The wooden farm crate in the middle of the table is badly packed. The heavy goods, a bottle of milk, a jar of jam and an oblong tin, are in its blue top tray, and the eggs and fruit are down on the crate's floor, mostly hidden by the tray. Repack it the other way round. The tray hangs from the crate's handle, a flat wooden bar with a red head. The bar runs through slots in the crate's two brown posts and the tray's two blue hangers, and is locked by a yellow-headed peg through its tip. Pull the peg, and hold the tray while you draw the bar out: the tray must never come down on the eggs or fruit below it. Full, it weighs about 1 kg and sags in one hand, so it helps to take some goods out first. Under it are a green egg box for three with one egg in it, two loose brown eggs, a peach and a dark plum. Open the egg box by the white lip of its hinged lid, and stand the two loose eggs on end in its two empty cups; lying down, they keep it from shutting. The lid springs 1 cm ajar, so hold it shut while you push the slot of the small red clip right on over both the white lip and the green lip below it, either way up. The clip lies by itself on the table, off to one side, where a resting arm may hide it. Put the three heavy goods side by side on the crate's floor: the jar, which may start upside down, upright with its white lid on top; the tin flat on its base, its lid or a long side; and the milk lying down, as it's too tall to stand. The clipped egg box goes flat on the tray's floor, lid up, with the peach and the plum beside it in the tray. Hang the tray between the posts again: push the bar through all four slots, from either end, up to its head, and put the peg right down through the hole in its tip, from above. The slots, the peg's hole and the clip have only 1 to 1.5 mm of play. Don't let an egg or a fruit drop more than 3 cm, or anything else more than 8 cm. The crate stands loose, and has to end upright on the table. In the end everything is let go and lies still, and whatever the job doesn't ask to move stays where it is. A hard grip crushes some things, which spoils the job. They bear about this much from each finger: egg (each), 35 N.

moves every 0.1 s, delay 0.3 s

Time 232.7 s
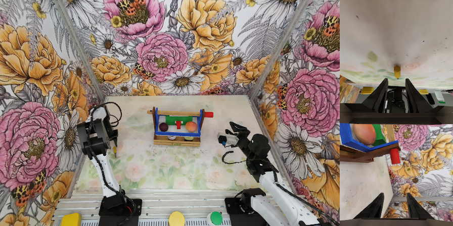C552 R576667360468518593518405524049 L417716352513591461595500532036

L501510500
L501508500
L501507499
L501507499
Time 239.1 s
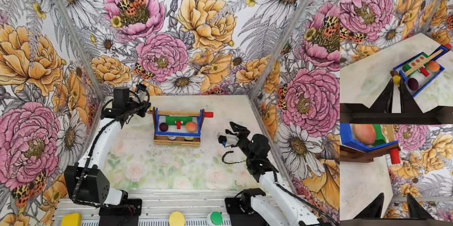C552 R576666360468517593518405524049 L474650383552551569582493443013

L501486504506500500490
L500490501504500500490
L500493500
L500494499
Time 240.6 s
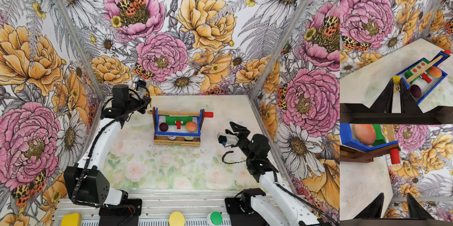C552 R576666360468517593518405524049 L475644385552542574582498443013

L500502499
L500502499
L500502499
L500502500
L500502500
L499505499
L500508499
L500511499
L500515499
L500517500
L500516502
L500512502
L500509502
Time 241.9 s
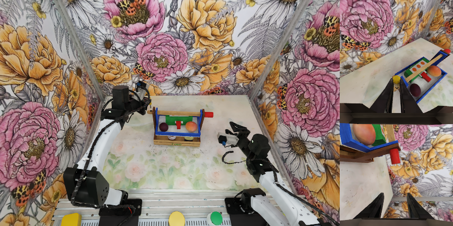C552 R576666360468517593518405524049 L475645384552543574582498443013

L500507502
L500507502
L500507501
L500507501
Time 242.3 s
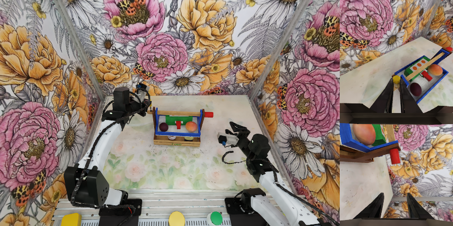C552 R576666360468517593518405524049 L475648384552544573582498443013

L500506501
L500506501
L500506501
L500505501
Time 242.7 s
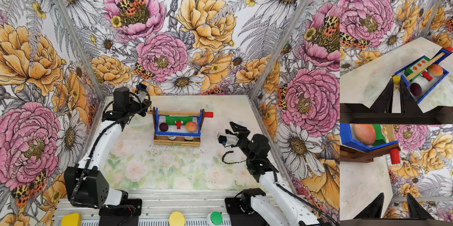C552 R576666360468517593518405524049 L475648384552543574582498443013

L500502501
hold
hold
hold
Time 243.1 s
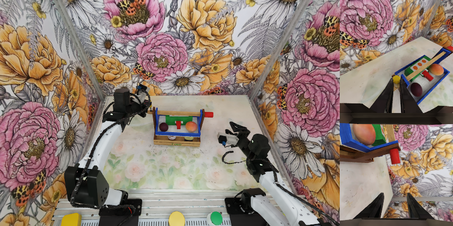C552 R576666360468517593518405524049 L475649384552543574582498443013

hold
L500503501
L499504501
L499505501
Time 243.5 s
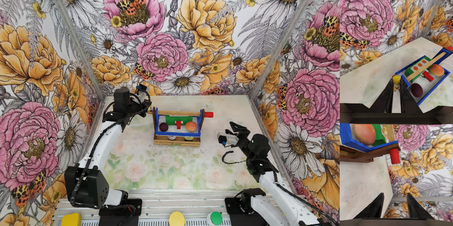C552 R576666360468517593518405524049 L475649385552543574582498443013

L499506502
L499506502
L499506502
L499507502
L499508501
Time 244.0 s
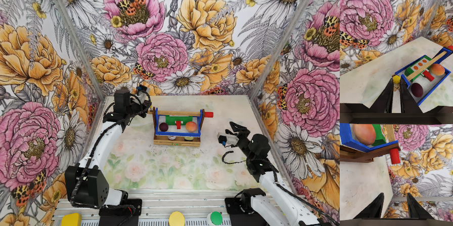C552 R576666360468517593518405524049 L475650385552543574582498443013

L499509501
L499511501
L499512501
L499511501
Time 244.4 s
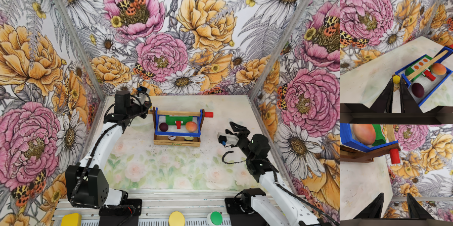C552 R576666360468517593518405524049 L475652385552543574582499443013

L500510501
L500509501
L499506501
L499505501
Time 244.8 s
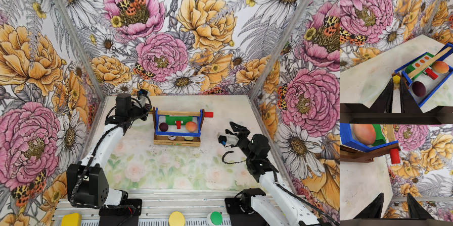C552 R576666360468517593518405524049 L475657385552544573582498443013

L499506501
L500507501
L500507501
L499507501
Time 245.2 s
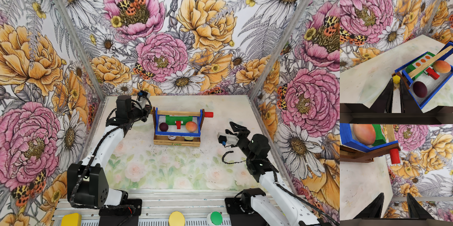C552 R576666360468517593518405524049 L475658385552542574582499443013

L499507501
L500507501
L500507501
L500506501
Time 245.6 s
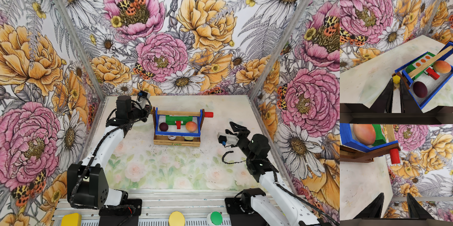C552 R576666360468517593518405524049 L475658385552542575582499443013

L500506501
L501506501
L501506501
L501506501
L500506501
L500506501
L500506501
L500505500
L499505500
L499505499
L499505499
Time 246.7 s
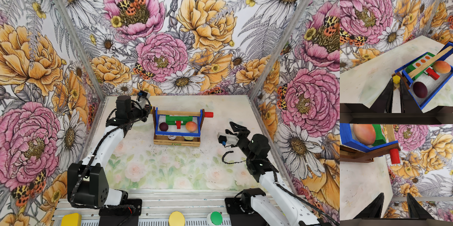C552 R576666360468517593518405524049 L475658385553541574582499442013

L499505499
L499504499498499501524
L499503499498499501524
L499502499498499501520
L500490497
L495482488
L490475479
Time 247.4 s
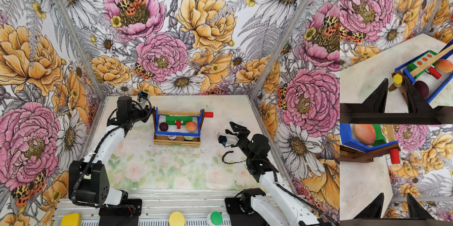C552 R576666360468517593518405524049 L475661386552543573582498443035

L485476466500495501500
L483477456500491501500
L480483450501485501500
L477489450501480501500
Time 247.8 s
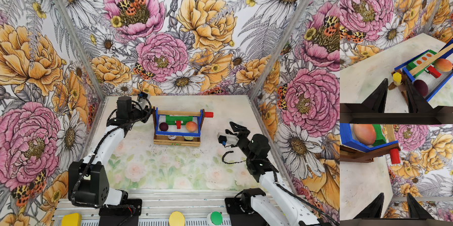C552 R576666360468517593518405524049 L475661385552544573582497443036

L476494452501477501500
L474496454501474501500
L473495459501474500500
L472495463501475500500
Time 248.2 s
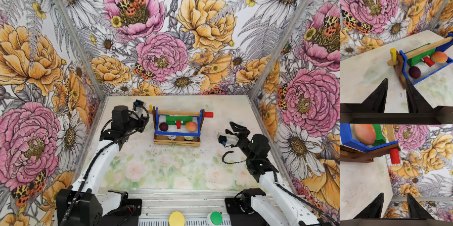C552 R576666360468517593518405524049 L469662368541549577589498454036

L473494470502477500500
L476494475502480500500
L480493481502484499500
L483491487503487499500
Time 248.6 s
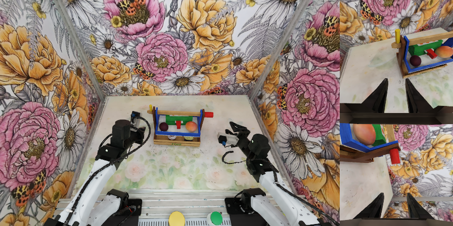C552 R576666360468517593518405524049 L465665355524552582596500472036

L487488492504491498500
L491487494504494498500
L493485496505496498500
L495484496505497498500
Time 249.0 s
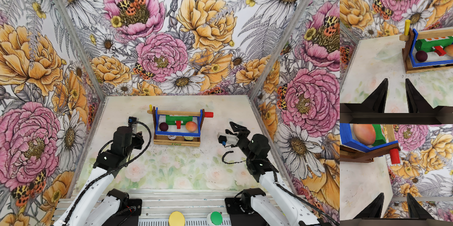C552 R576666360468517593518405524049 L461667350512554584599501485036

L496484497505498498500
L496484497505498498500
L497485498505498498500
L498488499504499499500
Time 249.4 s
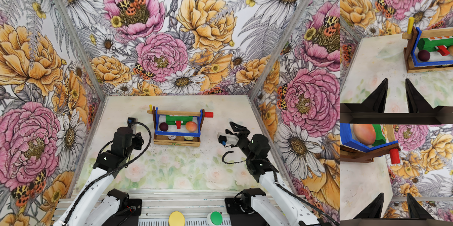C552 R576666360468517593518405524049 L460667349510554584599501487036

L500492500
L501494501
L501495501
L501495501
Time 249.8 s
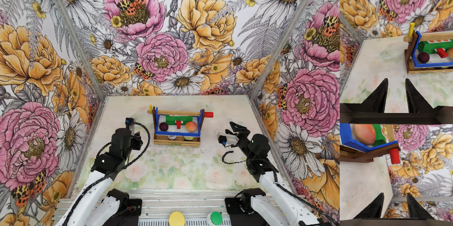C552 R576666360468517593518405524049 L459665348509551585599501489036

L500495501
L500495501
L500497501
hold
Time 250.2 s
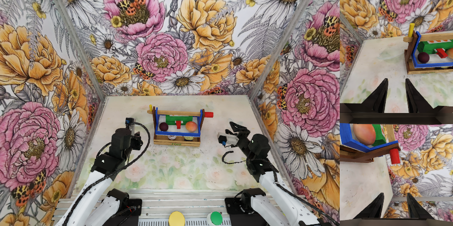C552 R576666360468517593518405524049 L459664348509551586599501489036

hold
hold
hold
hold
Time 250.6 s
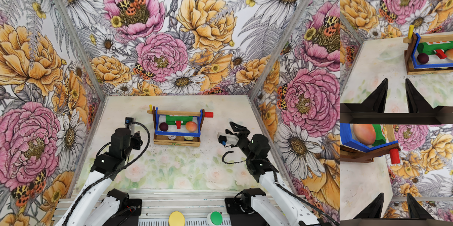C552 R576666360468517593518405524049 L459663349509550586599501489036

hold
hold
hold
hold
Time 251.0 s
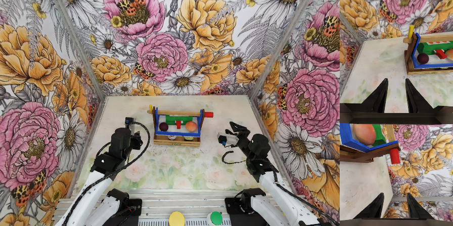C552 R576666360468517593518405524049 L459663349509550586599501489036

hold
hold
hold
hold
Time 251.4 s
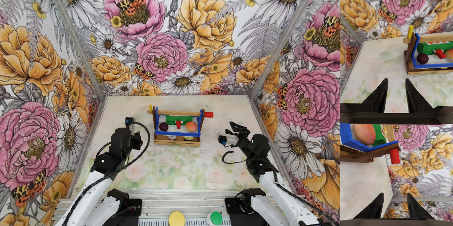C552 R576666360468517593518405524049 L459663349510550586599501489036

done
